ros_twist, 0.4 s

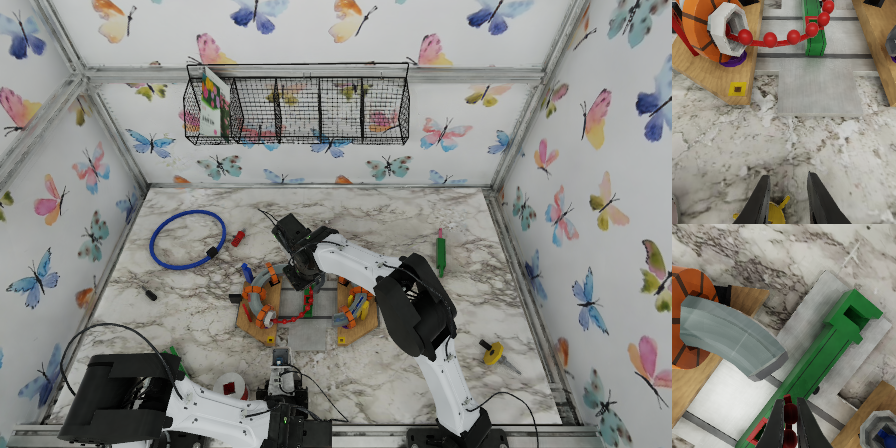R 368 20 66, 31 15 -94, 60 -80 7, 12. L 128 45 39, 78 0 -62, 0 -100 1, 29. Camera -122 -60 883, 63 0 -78, 0 -100 0

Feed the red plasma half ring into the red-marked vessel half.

right_twist: {linear: {x: -0.001, y: 0.002, z: 0.000}, angular: {x: 0.00, y: 0.00, z: 0.00}}
right_gripper: {position: 0.000}
left_twist: {linear: {x: 0.000, y: 0.000, z: 0.000}, angular: {x: 0.00, y: 0.00, z: 0.00}}
left_gripper: {position: 0.029}
